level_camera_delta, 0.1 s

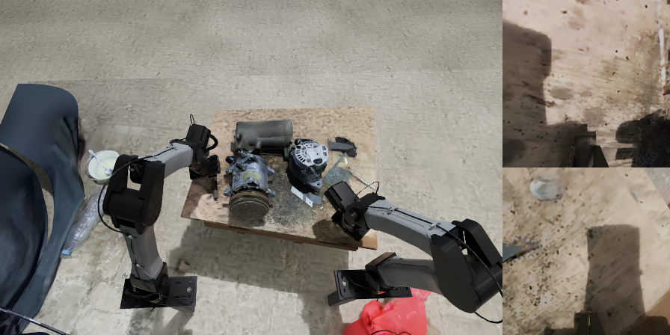R 316 883 311, 24 95 22, 68 0 -73, 3. L -136 876 497, 23 95 23, 96 -26 12, 14. Camera 901, 0 86 51, 100 0 0

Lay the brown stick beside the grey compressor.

R503500501500501499498 L502504487499504500494
